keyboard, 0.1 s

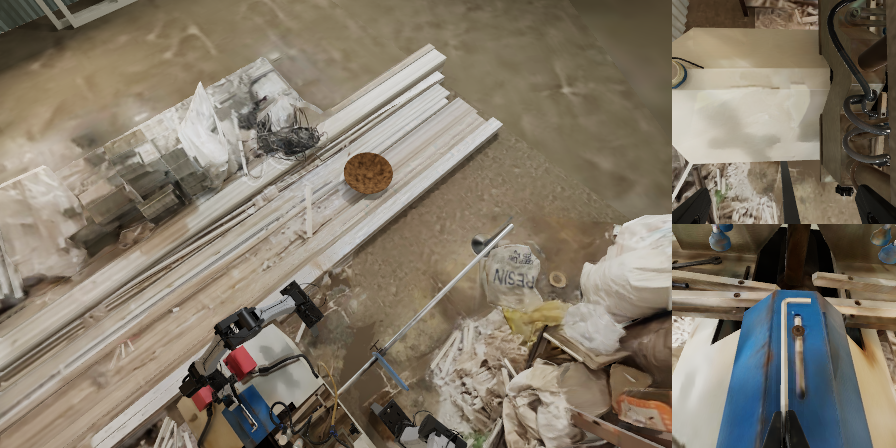R -367 1424 -82, 57 56 -60, -71 -2 -70, 4. L 79 1158 -384, -37 89 -28, -66 -3 75, 94. Camera 1524, 0 91 42, 100 0 0

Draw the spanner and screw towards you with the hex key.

R> r1 x4
